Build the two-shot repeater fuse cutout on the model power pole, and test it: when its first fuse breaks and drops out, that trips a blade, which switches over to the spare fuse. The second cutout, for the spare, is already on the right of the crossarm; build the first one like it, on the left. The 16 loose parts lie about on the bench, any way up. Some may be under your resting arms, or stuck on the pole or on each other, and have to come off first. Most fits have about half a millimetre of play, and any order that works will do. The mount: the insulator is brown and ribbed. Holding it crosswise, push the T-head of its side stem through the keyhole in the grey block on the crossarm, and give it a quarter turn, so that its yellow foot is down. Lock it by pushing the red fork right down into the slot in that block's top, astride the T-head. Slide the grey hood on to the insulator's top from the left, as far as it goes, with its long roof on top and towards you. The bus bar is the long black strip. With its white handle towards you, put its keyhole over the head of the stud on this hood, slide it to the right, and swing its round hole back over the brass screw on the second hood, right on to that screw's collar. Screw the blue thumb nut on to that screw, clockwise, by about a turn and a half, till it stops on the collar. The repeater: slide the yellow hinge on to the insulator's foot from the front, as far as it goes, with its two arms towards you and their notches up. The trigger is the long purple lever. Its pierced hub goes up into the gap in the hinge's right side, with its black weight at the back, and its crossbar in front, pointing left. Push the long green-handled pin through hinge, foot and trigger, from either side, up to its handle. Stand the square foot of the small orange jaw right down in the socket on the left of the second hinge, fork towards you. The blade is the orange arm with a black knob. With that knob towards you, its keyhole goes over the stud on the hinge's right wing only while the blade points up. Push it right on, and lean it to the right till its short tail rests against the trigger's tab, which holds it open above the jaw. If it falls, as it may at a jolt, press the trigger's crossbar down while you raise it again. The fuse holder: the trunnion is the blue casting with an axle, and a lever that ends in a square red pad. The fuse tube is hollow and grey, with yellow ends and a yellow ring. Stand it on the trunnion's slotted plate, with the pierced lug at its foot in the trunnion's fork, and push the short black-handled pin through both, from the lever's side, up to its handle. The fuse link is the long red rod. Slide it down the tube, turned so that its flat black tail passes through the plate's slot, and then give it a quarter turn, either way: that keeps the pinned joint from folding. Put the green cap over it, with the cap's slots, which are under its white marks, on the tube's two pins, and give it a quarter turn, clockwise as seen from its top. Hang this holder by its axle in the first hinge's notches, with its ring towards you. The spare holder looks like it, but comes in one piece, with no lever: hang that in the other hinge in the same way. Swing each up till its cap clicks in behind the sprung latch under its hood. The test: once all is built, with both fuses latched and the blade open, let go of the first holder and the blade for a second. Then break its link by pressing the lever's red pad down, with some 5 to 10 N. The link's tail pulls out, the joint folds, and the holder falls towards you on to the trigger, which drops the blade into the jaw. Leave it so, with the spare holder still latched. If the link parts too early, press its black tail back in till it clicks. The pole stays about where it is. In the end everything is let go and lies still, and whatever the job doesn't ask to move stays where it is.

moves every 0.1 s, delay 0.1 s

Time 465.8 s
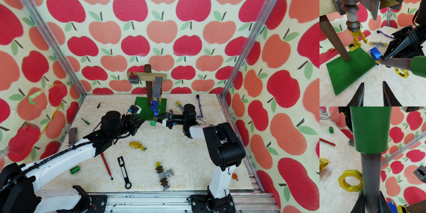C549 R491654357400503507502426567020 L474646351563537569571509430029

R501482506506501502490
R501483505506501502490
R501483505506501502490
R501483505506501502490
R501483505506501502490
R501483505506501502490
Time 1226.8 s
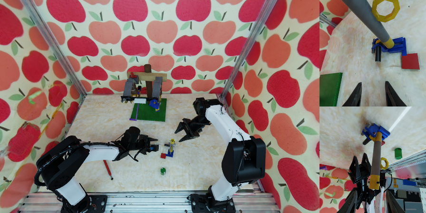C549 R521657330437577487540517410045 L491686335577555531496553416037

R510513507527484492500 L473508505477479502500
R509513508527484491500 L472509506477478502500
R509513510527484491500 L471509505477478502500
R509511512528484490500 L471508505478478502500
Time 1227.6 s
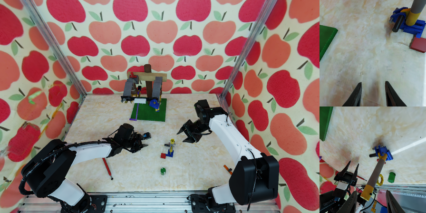C549 R524660331447585508564546438045 L474689338561571536533519407037

R510506517528485488500 L471502502481476501500
R510504518529485487500 L471502501481476501500
R511503518529486487500 L470502499482475501500
R511501519529486486500 L470502498482475501500
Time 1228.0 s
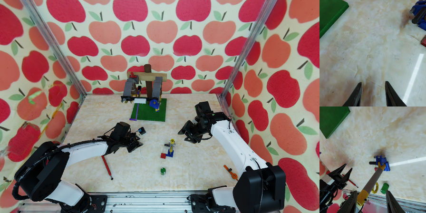C549 R527661333453586521575552459045 L466690338552577536553504415037

R510499520529487486500 L470501496482475501500
R510497521529487485500 L470501496482475501500
R510496521529488485500 L470500495483475502500
R511495521529488484500 L470500493483474502500
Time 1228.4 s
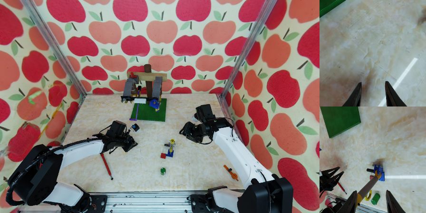C549 R528660335457584533583551477045 L458690338544583535569493428037

R511493521529489484500 L470500491484474502500
R511491521529489483500 L469500490484474502500
R511489521530490483500 L469499490484474502500
R512488522530490483500 L469498489484473502500
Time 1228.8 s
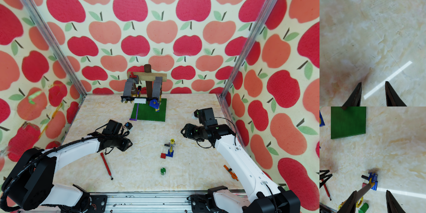C549 R531659337463579549591542500045 L449690335534589532586485451037

R512486521530492482500 L469498487485473503500
R512484522530492482500 L469497485485473503500
R512481521530493481500 L469497484485473504500
R513480520530494481500 L469496483485473504500
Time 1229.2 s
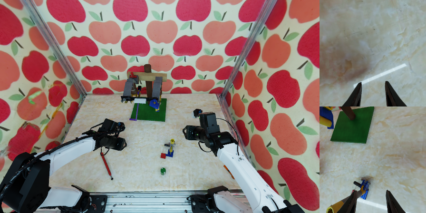C549 R534657339468573561594529515045 L441689333527592528594481473037

R513478519530495480500 L469496481486473504500
R513477517529496480500 L469496479486473504500
R511480516523498485500 L469495478486472505500
R508484514517500490500 L470494477486472505500
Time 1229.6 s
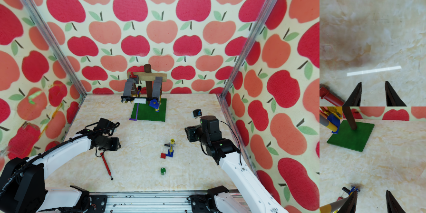C549 R536654340473562573596510526045 L433687329518596523598481500037

R505489513512501494500 L470493476486472506500
R504492511509502496500 L470493474486472506500
R503494509508502497500 L470492472486472507500
R503494509507502498500 L471492471486472507500
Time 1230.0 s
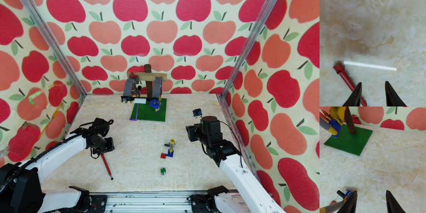C549 R537652341476559577596504528045 L425685323509598515594486530037

R502494509507502498500 L472492470487474507500
R502494508507502498500 L475493472488476507500
R502494508507502498500 L479494475489481506500
R502494508507501498500 L486501482491487505500
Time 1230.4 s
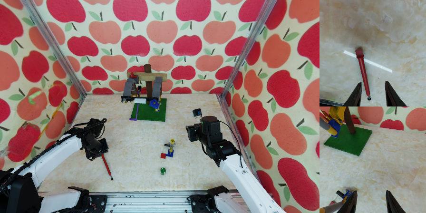C549 R537652341476559577596503528045 L419683317503600508585493552037

R503494508507501498500 L490505488494492504500
R503494508507502498500 L493508491495496504500
R503494508507502498500 L494511491496497503500
R503494509507502499500 L494514491495498503500
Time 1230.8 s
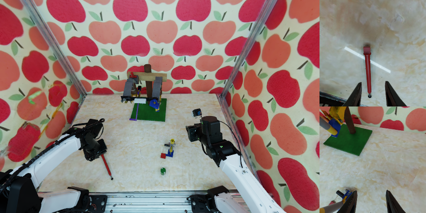C549 R537652341476559577596503528045 L418684316502600507583494556037

R503494508507502499500 L494515491495498503500
R503494508507502499500 L494515493496498503500
R503495508507502499500 L494513493495498503500
R503494508507502499500 L494510493495498503500
